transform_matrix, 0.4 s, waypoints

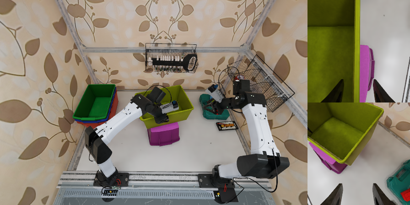R 320 -241 315, 46 57 -68, 77 -64 -2, 46. L 278 -12 252, 20 -53 -82, -96 -27 -6, 46. Camera -146 47 888, 65 2 -76, 1 -100 -1
right matrix: 0.451 0.766 0.459 0.320 0.509 -0.643 0.572 -0.241 0.733 -0.024 -0.680 0.315; gripper: 0.046
left matrix: 0.193 -0.961 0.200 0.278 -0.802 -0.272 -0.532 -0.012 0.565 -0.057 -0.823 0.252; gripper: 0.046

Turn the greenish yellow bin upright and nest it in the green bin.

right matrix: 0.445 0.769 0.459 0.319 0.512 -0.639 0.574 -0.241 0.735 -0.020 -0.678 0.314; gripper: 0.047
left matrix: 0.167 -0.956 0.241 0.280 -0.771 -0.279 -0.572 -0.012 0.614 -0.090 -0.784 0.254; gripper: 0.047
